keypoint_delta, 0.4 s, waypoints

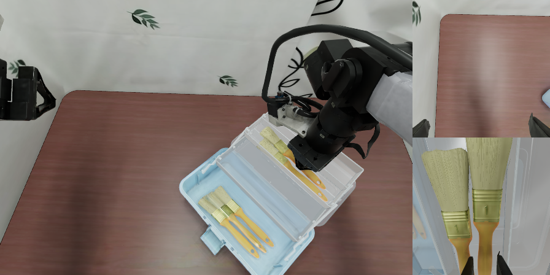R 195 448 200, 0 100 0, 78 0 63, 20. L -269 276 214, 1 89 46, 100 0 -1, 92. Camera 573, 0 87 49, 100 0 0

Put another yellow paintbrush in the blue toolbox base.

R500515500503500501497500495 L500500500500500500500500500
